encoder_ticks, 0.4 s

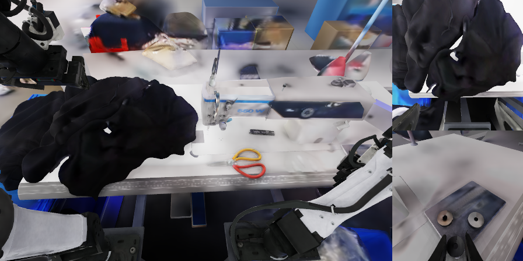R joints -66 117 30 62 -20 -9, 226 -582 26, 66 -63 -40, -69 -72 0, 20. L joints 11 78 98 -84 5 12, 278 262 310, 45 1 -89, -1 -100 -1, 92. Camera -80 -9 565, 64 -5 -76, -5 -100 2
1297,3381,2388,2748,1821,1943,20,2178,2933,3159,1094,2108,2180,92

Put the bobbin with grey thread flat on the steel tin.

1298,3420,2411,2780,1834,1958,15,2178,2933,3159,1094,2108,2180,92
